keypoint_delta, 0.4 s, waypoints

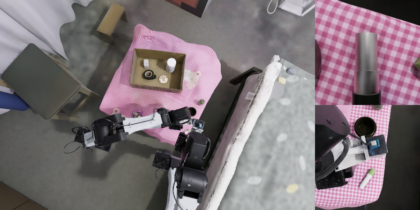R 141 686 -28, 21 87 44, 94 -5 -34, 59. L 139 913 45, 48 88 -7, -14 0 -99, 36. Camera 930, 0 99 16, 100 0 0

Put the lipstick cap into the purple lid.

R500500500496500502504500499 L385418505468519513442520523
